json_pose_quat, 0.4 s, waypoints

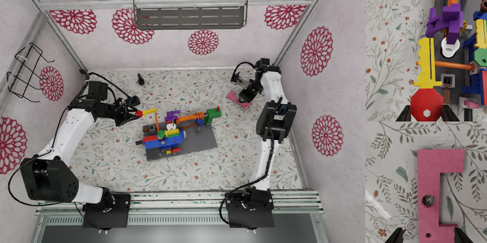R 507 -346 59, 15 21 -96, 77 -63 -2, 48. L 347 176 187, 28 -62 -73, -95 -29 -12, 33. Camera -42 -35 905, 44 1 -90, -1 -100 -2
{"right": {"position": [0.507, -0.346, 0.059], "rotation": [0.065, -0.897, -0.422, -0.116], "gripper": 0.048}, "left": {"position": [0.347, 0.176, 0.187], "rotation": [0.168, 0.736, -0.571, 0.323], "gripper": 0.033}}

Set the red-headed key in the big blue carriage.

{"right": {"gripper": 0.049}, "left": {"position": [0.279, 0.180, 0.175], "rotation": [0.152, 0.677, -0.617, 0.370], "gripper": 0.000}}
